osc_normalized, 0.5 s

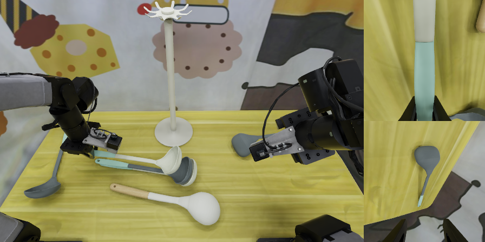R 215 -283 189, 55 -8 -83, 80 34 50, 49. L 262 246 55, -3 -3 -100, -98 18 2, 20. Camera -55 -26 552, 67 -1 -75, -1 -100 0

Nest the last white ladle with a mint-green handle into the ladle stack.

[0.000, 0.000, 0.004, 0.000, -0.005, 0.000, -0.09, -0.016, -0.073, -0.054, 0.057, 0.038, -0.027, 1.00]
